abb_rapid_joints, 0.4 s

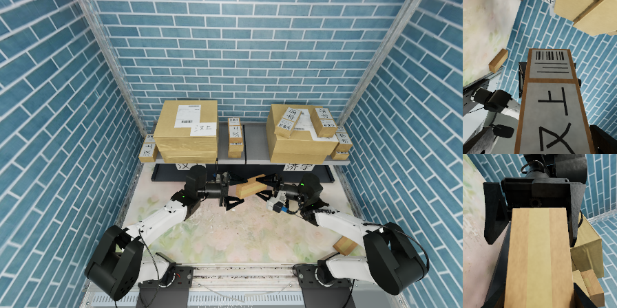R joints 22 77 31 44 -55 -69, 268 -46 243, 21 98 -1, 39 -7 92, 56. L joints -28 76 41 19 56 -101, 245 14 247, 8 -99 -14, 42 -10 90, 87. Camera -103 70 881, 64 -2 -77, -1 -100 2
T_ROB_R: MoveAbsJ [22.3,76.6,31.2,44.2,-55.3,-68.6], vmax, fine, tool0;
T_ROB_R: g_MoveTo 55.5;
T_ROB_L: MoveAbsJ [-27.8,75.7,41.1,19.4,56.3,-101.0], vmax, fine, tool0;
T_ROB_L: g_MoveTo 87.4;

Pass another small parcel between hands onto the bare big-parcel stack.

T_ROB_R: g_MoveTo 15.2;
T_ROB_L: MoveAbsJ [-28.3,75.9,41.5,22.1,54.7,-102.3], vmax, fine, tool0;
T_ROB_L: g_MoveTo 47.9;
